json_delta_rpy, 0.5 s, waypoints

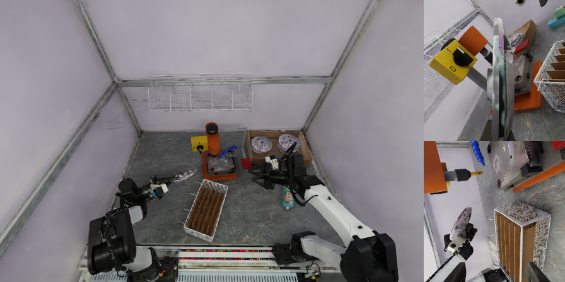R 282 -152 199, 42 80 -43, -25 -36 -90, 55. L 315 209 180, 42 -91 -2, -65 -29 -70, 6. Camera -93 58 882, 66 -5 -75, -10 -99 -2

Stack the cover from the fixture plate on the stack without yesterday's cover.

{"right": {"position": {"x": -35.0, "y": 44.1, "z": 59.0}, "rotation": {"roll": 19.1, "pitch": -13.1, "yaw": 9.5}, "grip": 0.91}, "left": {"position": {"x": -39.8, "y": -75.6, "z": 49.2}, "rotation": {"roll": -36.6, "pitch": 52.7, "yaw": -18.7}, "grip": 0.00}}
